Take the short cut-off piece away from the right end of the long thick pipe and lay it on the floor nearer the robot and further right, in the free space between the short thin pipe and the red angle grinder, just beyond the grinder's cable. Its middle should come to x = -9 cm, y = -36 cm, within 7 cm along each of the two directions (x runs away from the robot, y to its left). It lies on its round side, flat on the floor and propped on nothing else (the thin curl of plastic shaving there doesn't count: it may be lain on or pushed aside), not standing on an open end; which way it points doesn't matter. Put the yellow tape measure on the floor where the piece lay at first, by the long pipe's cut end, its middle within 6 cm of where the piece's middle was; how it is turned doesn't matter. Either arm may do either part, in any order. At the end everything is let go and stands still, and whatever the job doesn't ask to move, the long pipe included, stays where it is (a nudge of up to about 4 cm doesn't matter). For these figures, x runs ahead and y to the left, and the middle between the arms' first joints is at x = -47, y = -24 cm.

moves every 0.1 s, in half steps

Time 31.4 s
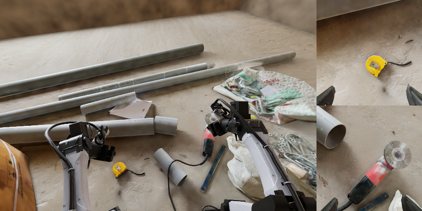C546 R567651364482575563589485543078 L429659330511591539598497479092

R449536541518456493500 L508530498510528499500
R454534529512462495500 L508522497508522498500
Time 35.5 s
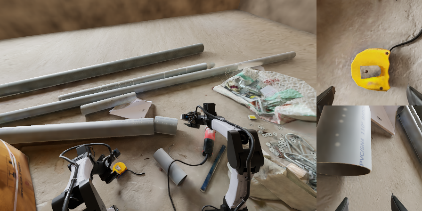C546 R535684399434556550515445582051 L431697325534589530568499426092

R462536530 L514538499
R460544532 L518540499
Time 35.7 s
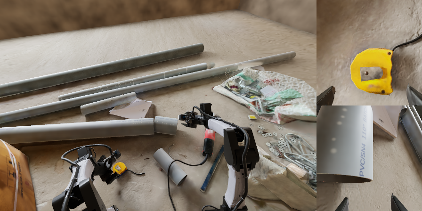C546 R531687401433556548513444582051 L431700326533589532567501426092

R466540532 L520542501492500500500
R470536534496506500500 L520540503492500498500
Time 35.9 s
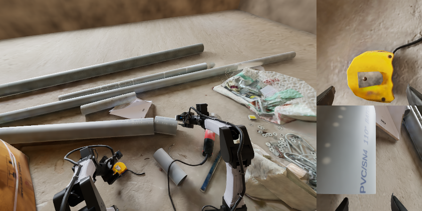C546 R527690403432556547512444582051 L432703326533589531567501426092

R476532533496508500493 L518538505492498498500
R480528531498508500493 L514536507492498500500
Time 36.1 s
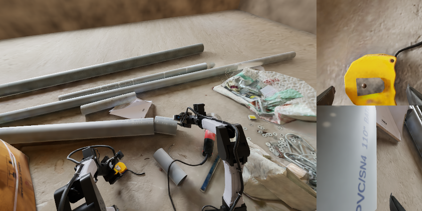C546 R524693405432556547511444582046 L433705327534589531567501425092

R482526525496508500494 L512532507492498500500
R485524523496508498500 L510530507492498500500
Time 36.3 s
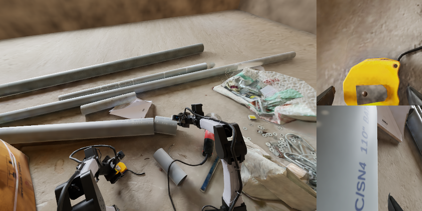C546 R522695407431556547511444582043 L433707328534589531566501425092

R493518520498508498500 L508524502492496500500
R499512516498508498500 L508518498492498500500
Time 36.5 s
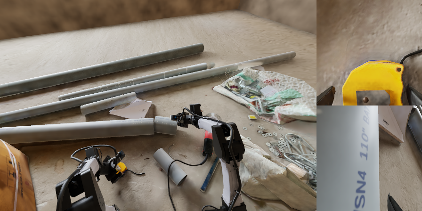C546 R521696408432556547511444582042 L434709329534589531567500426092

R505508510498510500460 L506514496492498500460
R507506508498510500460 L504512496494498502460
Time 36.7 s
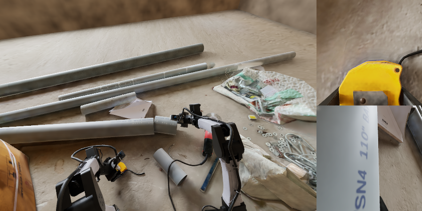C546 R520695409432555548512444582014 L434709329535589531567500426070

R508508506496508500485 L504510498494498502460
R508510502496508498490 L504510498494498502460
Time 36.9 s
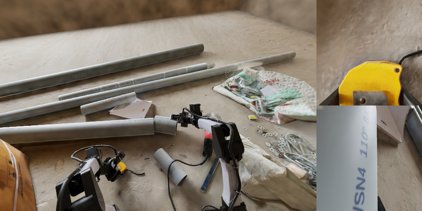C546 R520695409431555548512444582012 L434709329535589531567500426070

R508510502496508498490 L504510498494498502460
R508512502496508498490 L504510498494500502460
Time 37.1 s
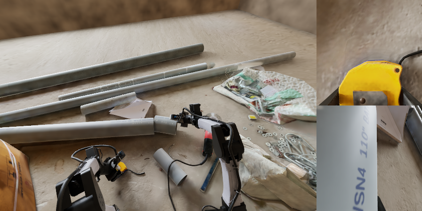C546 R520695409432555548513444582012 L434709329535589531567499426070

R530504498496506498490 L504486498494498502490
R553496491498506498490 L504460498494498502490
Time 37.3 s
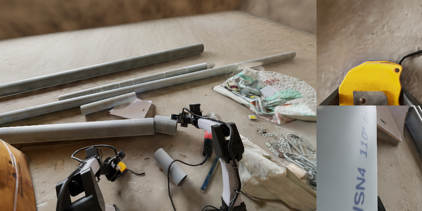C546 R520695409432555548514445582012 L434709328535589529568497426070

R561486482498516498490 L506432506496494504490
R570478474498526498490 L503406522504488506490
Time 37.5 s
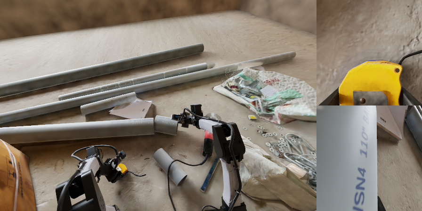C546 R523696408433555549516446583012 L436705326536590525568493427070

R562472476500526496490 L494410538511488509490
R553462479502532494490 L502412538512478507490
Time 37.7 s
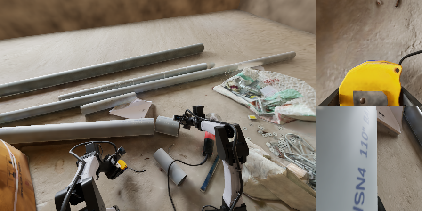C546 R526696405436556552521447582012 L436699328534590528570496429070

R551456479502538496490 L510414535506472504490
R545456485504532496490 L508426529506474504490
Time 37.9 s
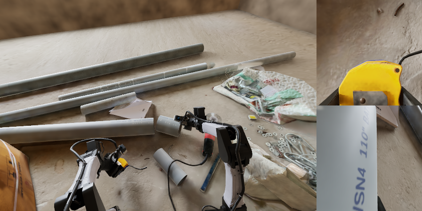C546 R529695404442558557527447581012 L438694329532590530574496433070

R539452486504532498490 L504426532506472504490
R535450486506530498490 L504432526504472504490
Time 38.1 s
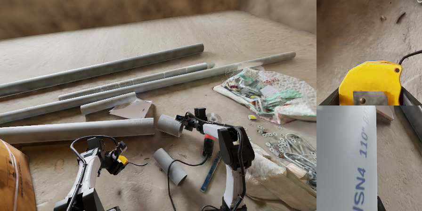C546 R532694403447559561532447579012 L439691330530590531577496437070

R531446482506530500490 L506428528506472504490
R521446487508522500490 L500438526508478504490
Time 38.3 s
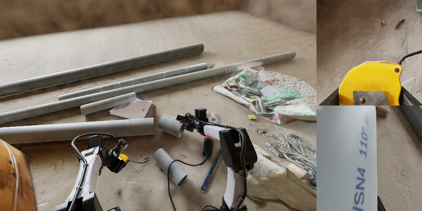C546 R534694402453560564537447576012 L440687332528590532581496441070

R515446487508518502490 L499444524506480504490
R511446489508514504490 L501448520506482504490
